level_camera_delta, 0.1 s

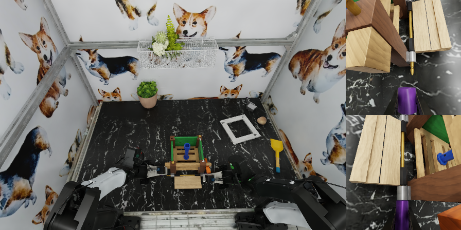R 162 860 338, -71 62 34, -1 -49 87, 16. L -77 840 340, 70 69 21, 2 27 -96, 22. Camera 891, -1 76 64, 100 1 0

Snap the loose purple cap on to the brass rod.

R500500500500500500484 L500515496498499501478
